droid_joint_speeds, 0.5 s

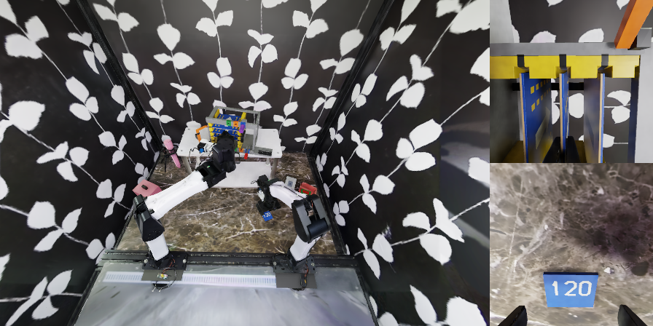R joints 24 98 62 -58 0 1, 246 -192 41, -8 -3 -100, 39 -92 0, 73. L joints -50 103 104 1 -58 -89, 427 31 440, 99 15 0, 0 0 100, 3. Camera -125 -57 908, 64 0 -77, 2 -100 2

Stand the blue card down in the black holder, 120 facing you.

[-0.01, 0.02, -0.11, 0.16, -0.02, -0.02, 0.20, 0.00, 0.00, 0.00, 0.00, 0.01, 0.00, 0.99]
